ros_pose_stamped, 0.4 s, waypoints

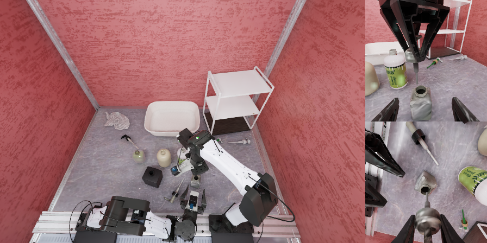R 193 -141 175, -1 1 -100, 92 40 -1, 34. L 120 -142 127, 97 -25 0, -25 -97 1, 69. Camera -110 -89 898, 64 1 -77, 1 -100 0
right_pose: {position: {x: 0.1931, y: -0.1413, z: 0.1747}, orientation: {x: -0.549, y: -0.836, z: -0.002, w: 0.008}}
right_gripper: {position: 0.0338}
left_pose: {position: {x: 0.1196, y: -0.1423, z: 0.1269}, orientation: {x: 0.704, y: -0.084, z: 0.699, w: 0.092}}
left_gripper: {position: 0.0692}

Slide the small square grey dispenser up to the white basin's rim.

right_pose: {position: {x: 0.1940, y: -0.1494, z: 0.1716}, orientation: {x: -0.552, y: -0.834, z: -0.001, w: -0.008}}
right_gripper: {position: 0.0234}
left_pose: {position: {x: 0.1315, y: -0.1422, z: 0.1167}, orientation: {x: 0.704, y: -0.072, z: 0.701, w: 0.085}}
left_gripper: {position: 0.0696}
